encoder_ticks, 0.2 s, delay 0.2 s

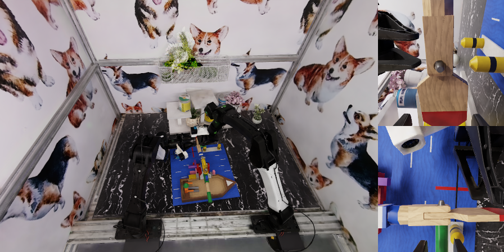R joints 28 132 124 -74 -25 -67, 385 -13 126, -10 44 -89, 99 15 -4, 22. L joints -12 140 65 80 72 82, 425 48 86, 10 -99 2, -4 -3 -100, 55. Camera -145 74 863, 66 -1 -75, -3 -100 -2
2366,3545,3454,1208,1762,1287,22,1908,3642,2792,2960,2863,2986,55

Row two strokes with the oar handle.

2361,3523,3426,1217,1761,1287,22,1916,3635,2800,2950,2876,2985,54
